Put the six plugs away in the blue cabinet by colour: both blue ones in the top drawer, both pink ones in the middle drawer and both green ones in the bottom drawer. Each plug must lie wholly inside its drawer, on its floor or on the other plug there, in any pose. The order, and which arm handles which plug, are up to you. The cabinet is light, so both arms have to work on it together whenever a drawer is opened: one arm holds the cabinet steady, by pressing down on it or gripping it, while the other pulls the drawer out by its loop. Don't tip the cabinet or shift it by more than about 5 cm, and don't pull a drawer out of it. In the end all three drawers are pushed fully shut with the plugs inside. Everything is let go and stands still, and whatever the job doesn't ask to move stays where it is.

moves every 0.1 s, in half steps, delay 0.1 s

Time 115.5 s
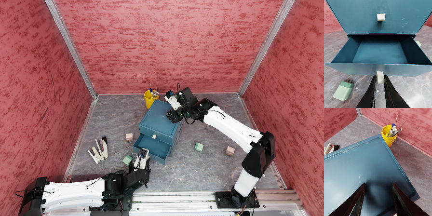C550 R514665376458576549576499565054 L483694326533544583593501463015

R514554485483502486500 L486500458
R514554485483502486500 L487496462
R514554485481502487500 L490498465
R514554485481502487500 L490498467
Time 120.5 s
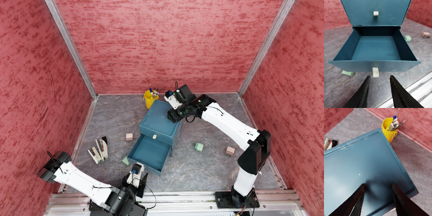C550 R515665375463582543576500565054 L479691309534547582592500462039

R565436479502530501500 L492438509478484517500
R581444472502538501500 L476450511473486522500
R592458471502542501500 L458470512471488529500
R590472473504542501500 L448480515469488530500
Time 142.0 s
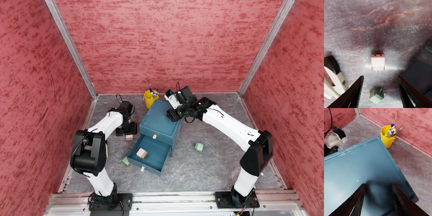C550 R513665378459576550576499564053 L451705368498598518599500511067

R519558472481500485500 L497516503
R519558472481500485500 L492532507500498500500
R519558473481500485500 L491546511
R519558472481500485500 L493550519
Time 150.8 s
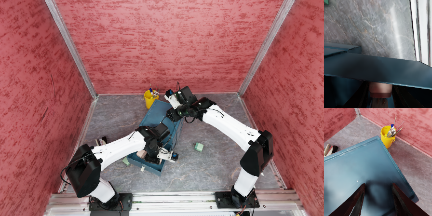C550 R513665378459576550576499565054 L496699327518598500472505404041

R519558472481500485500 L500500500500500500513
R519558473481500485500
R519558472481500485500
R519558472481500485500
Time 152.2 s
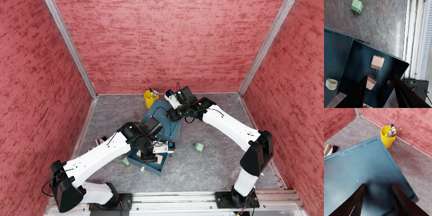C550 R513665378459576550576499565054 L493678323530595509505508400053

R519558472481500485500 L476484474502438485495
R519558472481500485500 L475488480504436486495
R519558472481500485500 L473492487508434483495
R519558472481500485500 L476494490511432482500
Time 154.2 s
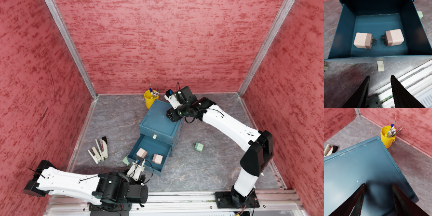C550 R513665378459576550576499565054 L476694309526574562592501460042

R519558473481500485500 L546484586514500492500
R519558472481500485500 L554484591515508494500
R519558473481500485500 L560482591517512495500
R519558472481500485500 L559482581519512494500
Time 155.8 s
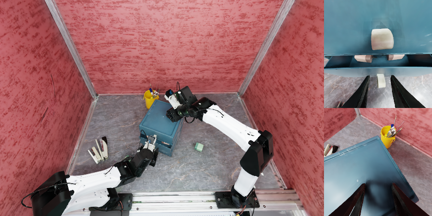C550 R513665378459576550576499565054 L491695343534549580592502460042

R519558472481500485500 L512470534517496489500
R519558472481500485500 L510474535517494489500
R519558472481500485500 L507476529516494489500
R519558472481500485500 L505476524512494490500
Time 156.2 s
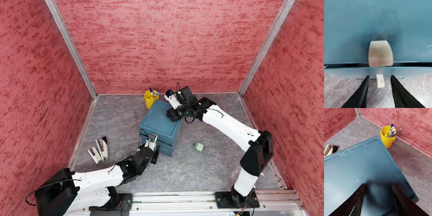C550 R513665378459576550576499565054 L492695346535546582592502460042

R519558473481500485500 L501474518510496491500
R519558472481500485500 L501476516510494493500
R519558472481500485500 L500476515510494493500
R519558473481500485500 L500476515510494493500
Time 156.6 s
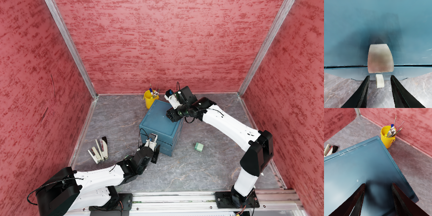C550 R513665378459576550576499565054 L493694347536544582592501460042

R519558473481500485500 L498480513509494495500
R519558472481500485500 L495486512505494496500
R519558472481500485500 L494494508504494499500
R519558472481500485500 L495496506
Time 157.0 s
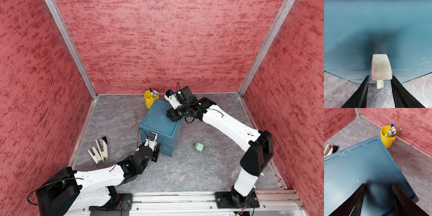C550 R513665378459576550576499565054 L493692348536541584592500461042

R519558472481500485500 L497498505
R519558473481500485500 L497498505
R519558472481500485500 L489498484
R519558472481500485500 L482498466500498500500
R519556472481500485500 L473514443496498501500
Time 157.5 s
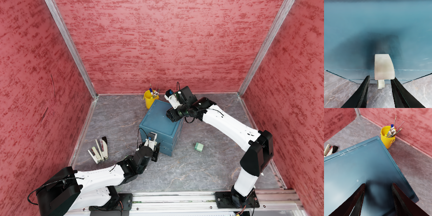C550 R513665378459576550576499564054 L492691348535539585593500462042

R519558472481500485500 L468536426491500505500
R519558472481500485500 L468554434486498508500
R519556472481500485500 L470580455484496511500
R519558472481500485500 L476596474484496511500
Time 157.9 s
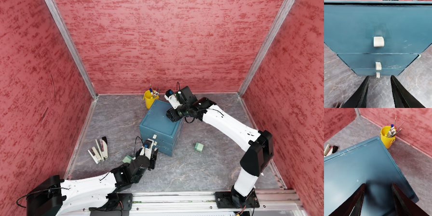C550 R513665378459576550576499564054 L490692339537538585592499461042

R519558472481500485500 L482590480488496508500
R519558472481500485500 L498580492490500503500
R519558472481500485500 L511562503494500495500
R519558472481500485500 L517534509499500488500
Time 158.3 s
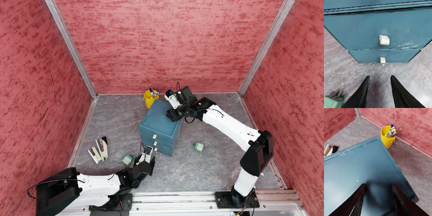C550 R513665378459576550576499564054 L486709337530548583593506463042

R519558472481500485500 L523514520500502485500
R519558472481500485500 L530492531503502480500
R519558472481500485500 L530494533500504485500
R519558472481500485500 L535494527499508490500
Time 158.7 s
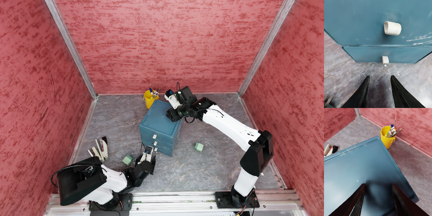C550 R513665378459576550576499564054 L486714340528547583594504466042

R519558472481500485500 L536490523500510492500
R519558472481500485500 L532492518498510494500
R519558472481500485500 L527498513498510499500
R519558472481500485500 L521500506498510499500
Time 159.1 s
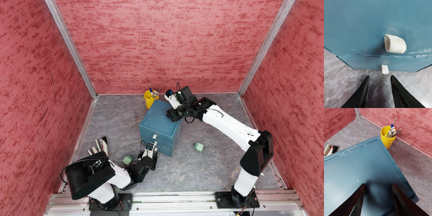C550 R513665378459576550576499564054 L489712345530545584594501466042

R519558472481500485500 L521504506496508499500
R519558472481500485500 L519504507496508499500
R519558472481500485500 L519504509496508499500
R519558472481500485500 L518504503496508499500
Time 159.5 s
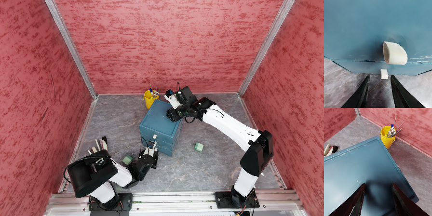C550 R513665378459576550576499564054 L490712347531545584594501465042

R519558472481500485500 L516506497496508501500
R519558472481500485500 L515504495496508501500
R519558472481500485500 L513504496496506501500
R519558472481500485500 L513504496496506499500
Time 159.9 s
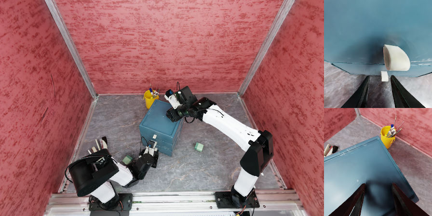C550 R513665378459576550576499564054 L490712347531545584594501465042

R519558472481500485500 L511506495496506501500
R519558472481500485500 L505510494496504501500
R519558472481500485500 L501510496
R519558472481500485500 L499508496
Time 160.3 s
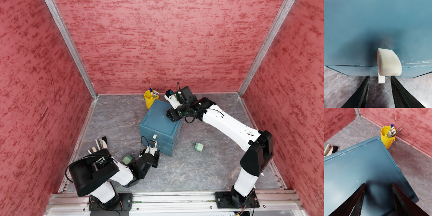C550 R513665378459576550576499564054 L492712347533545583593500463042

R519558472481500485500
R519558472481500485500
R519558472481500485500
R519558472481500485500 L498502501500500500495
R519558472481500485500 L498500501500500500495
R519558472481500485500 L498500501500500500494
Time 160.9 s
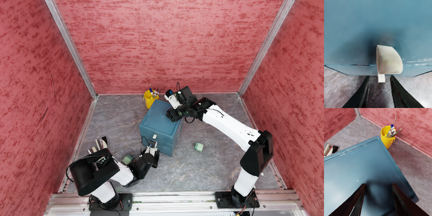C550 R513665378459576550576499564054 L492713347533546582593500462039

R519558472481500485500 L499500498500500500494
R519558472481500485500 L499500498500500500494
R519558472481500485500 L500500500500500500494
R519558472481500485500 L498500501500500500494
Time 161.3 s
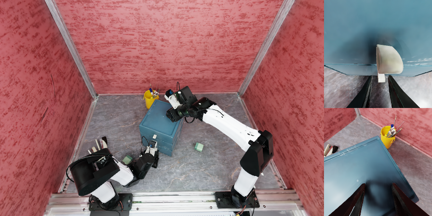C550 R513665378459576550576499564054 L492713347533546582593500462031

R519558472481500485500 L498500501500500500494
R519558472481500485500 L499500498500500500494
R519558472481500485500 L499500498500500500494
R519558472481500485500 L499500498500500500494
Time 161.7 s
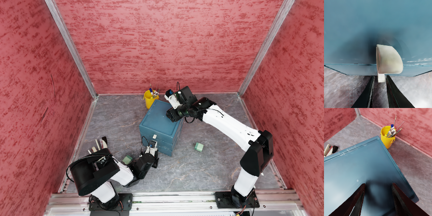C550 R513665378459576550576499564054 L492713347533546582593500462022

R519558472481500485500 L498500501500500500494
R519558472481500485500 L498500501500500500494
R519558472481500485500 L498500501500500500494
R519558472481500485500 L498500501501498502494
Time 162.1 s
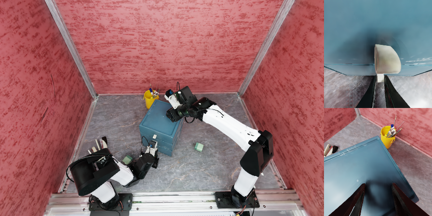C550 R513665378459576550576499564054 L492713347534546582592499462015

R519558472481500485500 L498500501501498502495
R519558472481500485500 L496500501501498502495
R519558472481500485500 L493498498499498502507
R519558472481500485500 L492498494
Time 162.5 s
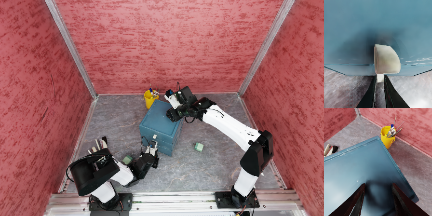C550 R513665378459576550576499565054 L492713347534546582592499462014

R519558472481500485500 L490498486493498504500
R519558472481500485500 L489496483491498505500
R519556472481500485500 L487496477489496505500
R519556472481500485500 L488494474487496504500
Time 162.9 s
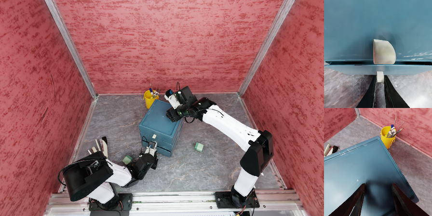C550 R513665378458576550576499565054 L491713345533550580592501461014

R519556472481500485500 L488494472486496502500
R519556473481500485500 L488494472484496503500
R519556473481500485500 L490494474482494503500
R519556473481500485500 L492494473482494503500
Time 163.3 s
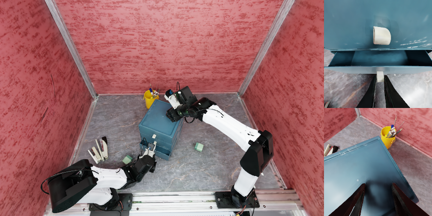C550 R513665378458576550576499565054 L488713340531557576592503460014

R519556473481502485500 L492494471480494504500
R519556473481500485500 L490494467478494502500
R519556473481500485500 L488496460478496502500
R519556473481500485500 L486496452478496502500
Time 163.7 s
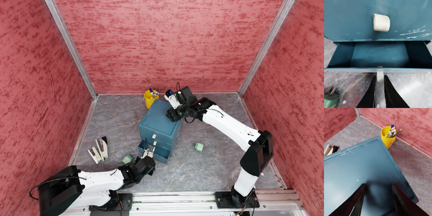C550 R513665378458576550576499565054 L486713335528565571592503461014

R519556473481502485500 L480498439482496501500
R519556473481500485500 L478498431485496500500
R519556473481500485500 L484498446489496499500
R519556473481500485500 L486500454493496496500
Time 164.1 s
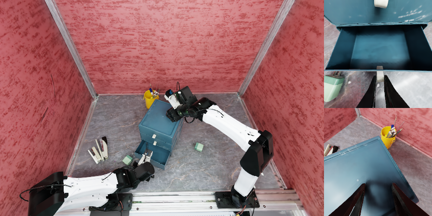C550 R513665378458576550576499565054 L482713326525570566592504461014

R519556473481502485500 L490500459494494493500
R519556473481502485500 L490502459496496493500
R519556473481502485500 L495502468496496493500
R519556473481500485500 L496502472496496493500
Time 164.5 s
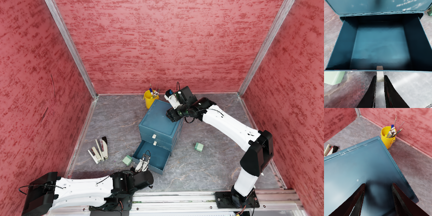C550 R513665378458576550576499565054 L480713320525571566592504461014

R519556473481500485500 L497502474496496493500
R519556473481502485500 L498502473494496493500
R519556473481502485500 L499504475494498493500
R519556473481502485500 L501504481494498493500
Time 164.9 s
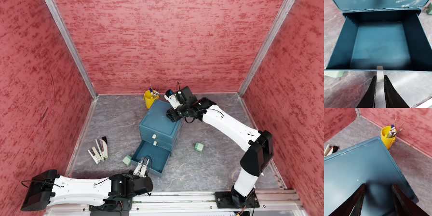C550 R513665378458576550576499565054 L478713317525570567592504462014

R519556473481502485500 L500504479494498493500
R519556473481500485500 L500504477494498493500
R519556473481500485500 L500504479494498495500
R519556473481502485500 L502504485493498496500
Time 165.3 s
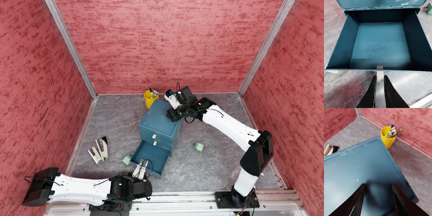C550 R513665378458576550576499565054 L477713315525570567593503462014

R519556473481502485500 L505504488492498494500
R519556473481502485500 L507500490492500494500
R519556473481500485500 L507502490492500494500
R519556473481500485500 L507502490493500496500
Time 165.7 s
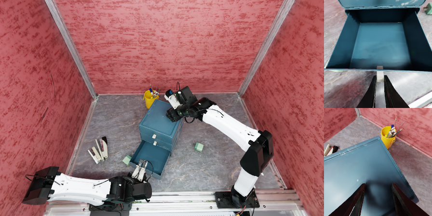C550 R513665378458576550576499565054 L477713314525570567593503463014

R519556473481502485500 L505502490493500496500
R519556473481500485500 L506502492494500495500
R519556473481502485500 L507500494494500495500
R519556473481502485500 L507500496
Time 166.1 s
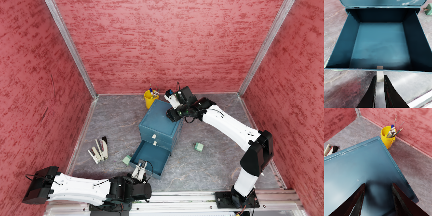C550 R513665378458576550576499565054 L477713314525570567593501464014

R519556473481502485500 L507500496
R519556473481500485500 L507500496
R519556473481500485500 L507500496
R519556473481502485500 L507500496
R519556473481502485500 L508500498
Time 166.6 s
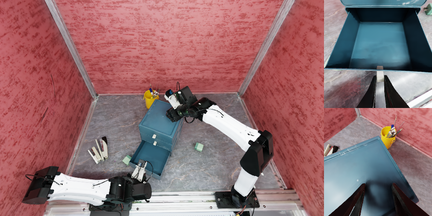C550 R513665378458576550576499565054 L477713314525570567593501464014

R519556473481502485500 L508500498
R519556473481500487500 L506500498
R519556473481502485500 L506500498
R519556472481502485500 L506500498
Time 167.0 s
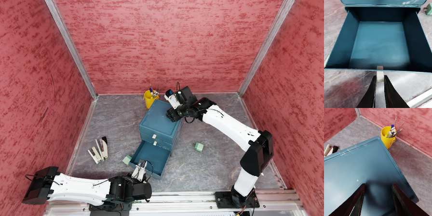C550 R513665378458576550576499565054 L477713314525571566593500464014

R519556472481502485500 L506500498
R519556473481502485500 L506500498
R521556473481502485500 L506500498500502500526
R519556473481502485500 L506500498500502500526
R519556473481500485500 L499496504505500503516
R519556473481500485500 L485494513512498507500
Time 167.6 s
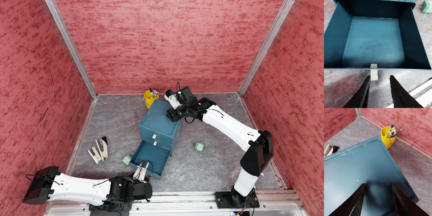C550 R513665378458576550576499565054 L480714311530574561592495462039

R519556473481500485500 L484492515512496507500
R519556473481502485500 L484492515512496507500
R518526476484500488500 L481484506510496507500
R515496479486500489500 L480478495507496508500
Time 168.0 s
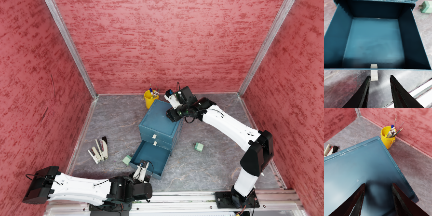C550 R513665378458576550576499565054 L480713312529573562592496461039

R513466481489500491500 L479472485504496507500
R511464486492500494500 L476480490502494508500
R533458478492494494500 L471464502495490512500
R557456469489488491500 L469448513489488518500
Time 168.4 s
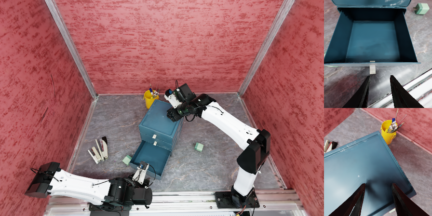C550 R515664376463581544576500565054 L480709309529573562591498460039

R568454463488484489500 L471438515483490522500
R573468458488482489505 L454452520481500520506
R571488450488478489505 L431470522481510520506
R573502443488476489500 L417480524480518516500
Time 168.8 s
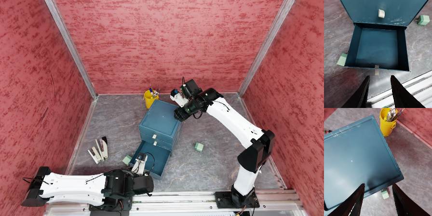C550 R525664373468588534573500569057 L477698313523576560595497468043

R555492453494480493500 L444488508484522515500
R555508453491480490505 L453494503484532511506
R552516458493478490505 L457504502484538509506
R562526455490478488500 L441496517485534498500
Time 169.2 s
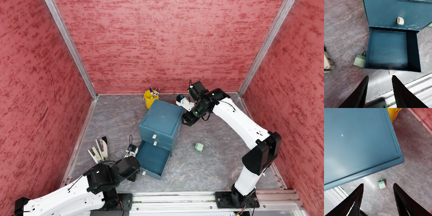C550 R535668368472593524566501575061 L466693319521580556595497470049

R546506464496482493500 L472496504489540497500
R542506467498480492505 L485506498493552492507
R542514467497478490505 L491512498497562484507
R555530461494478485500 L465516508500552477500
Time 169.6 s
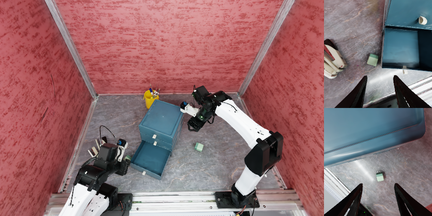C550 R543675363478596514560502580065 L453693323521583552595496469055

R542514471497484490500 L494512502502552479500
R538518474499484488500 L512516505512558476505
R539526478500482485500 L510518514521556473505
R548544473498482480500 L483530522521540471500
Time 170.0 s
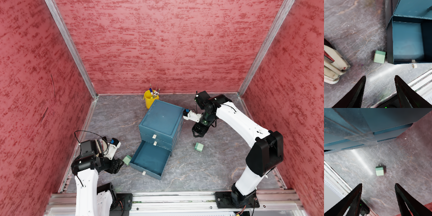C550 R550683358484599505554504584066 L445698325532584544590487459060

R537526485502486487500 L494528514515534475500
R524528497505488488505 L515524516520530484500
R514532504507490490505 L528516519524522491500
R511544503505490488500 L528518519520514490500
